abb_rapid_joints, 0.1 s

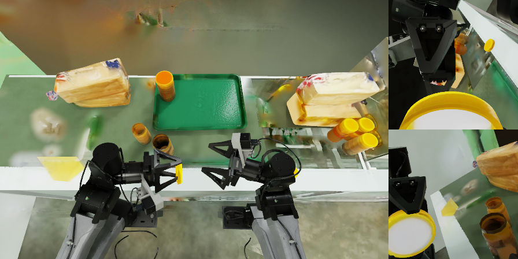R joints 5 30 23 4 -69 21, 164 -53 262, 27 96 -2, 86 -25 -44, 90. L joints -15 31 32 -22 68 86, 126 41 257, 11 -98 -15, -43 9 -90, 69. Camera 19 -2 813, 39 -1 -92, 2 -100 2
T_ROB_R: MoveAbsJ [4.9,30.5,22.7,3.8,-68.8,21.3], vmax, fine, tool0;
T_ROB_R: g_MoveTo 90.4;
T_ROB_L: MoveAbsJ [-14.8,31.1,31.9,-22.3,67.7,86.3], vmax, fine, tool0;
T_ROB_L: g_MoveTo 68.8;

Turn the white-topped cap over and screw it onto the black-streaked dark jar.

T_ROB_R: MoveAbsJ [13.7,34.1,16.2,29.9,-75.1,33.5], vmax, fine, tool0;
T_ROB_R: g_MoveTo 90.9;
T_ROB_L: MoveAbsJ [-12.3,27.5,30.5,-17.5,75.1,83.5], vmax, fine, tool0;
T_ROB_L: g_MoveTo 27.9;
